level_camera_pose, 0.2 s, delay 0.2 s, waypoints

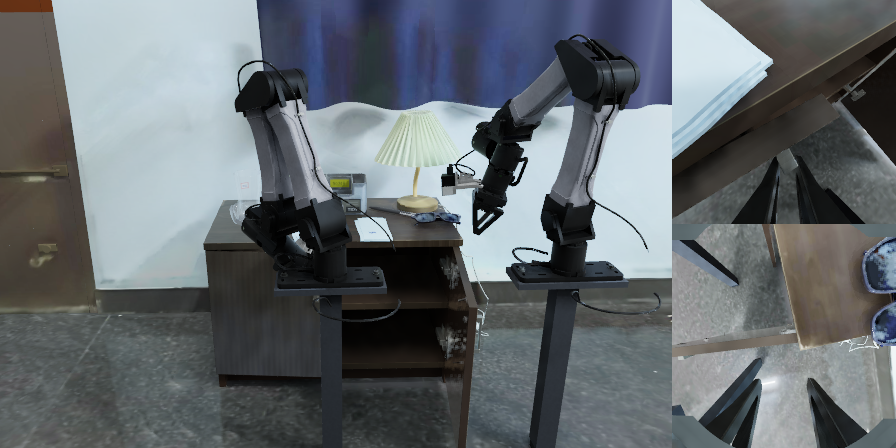R 315 472 1248, -30 95 4, 20 2 98, 51. L -57 589 1233, 38 70 61, 84 2 -55, 17. Camera 691, 0 35 94, 100 1 0
R579618562470595504520502598051 L486647558538570561584502445017

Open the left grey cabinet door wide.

R581615580445584504506499600058 L487647549545576547573499432003
